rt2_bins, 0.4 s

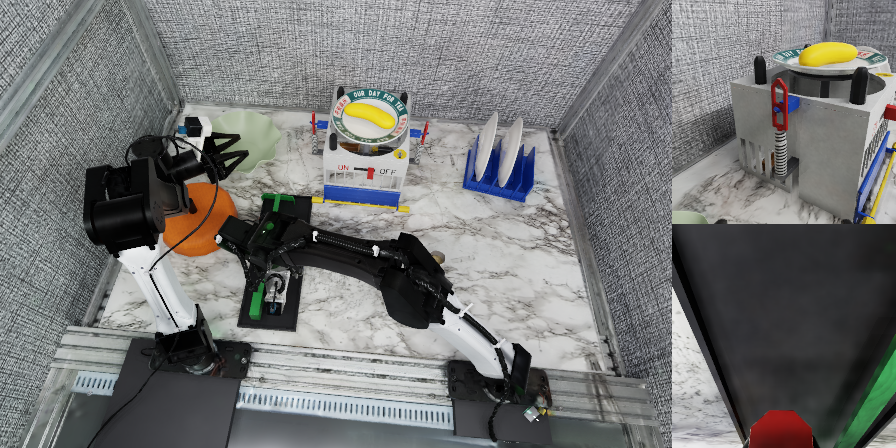R 218 161 59, 37 1 -93, -1 100 1, 20. L 429 285 192, 53 -85 2, -85 -53 0, 50. Camera -161 22 871, 51 3 -86, 9 -100 1

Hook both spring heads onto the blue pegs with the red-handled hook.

0 128 128 127 128 128 128 255 128 128 128 128 128 128 119
